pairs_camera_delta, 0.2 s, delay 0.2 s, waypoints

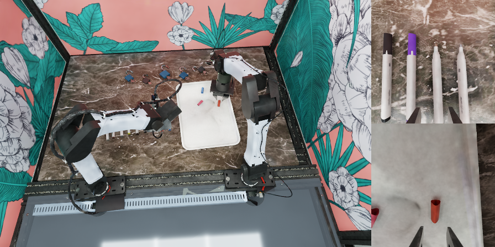R 163 -120 1006, 2 48 88, 98 17 -12, 25. L -119 -7 957, -9 -4 100, 98 -16 8, 29. Camera 888, -2 -47 -88

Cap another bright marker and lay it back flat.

R: position x=+0 y=+0 z=+0 rotation rx=-0.4 ry=+0.1 rz=+0.1 grip=+1 | L: position x=+5 y=+0 z=-3 rotation rx=-1.1 ry=+1.0 rz=+0.0 grip=+1
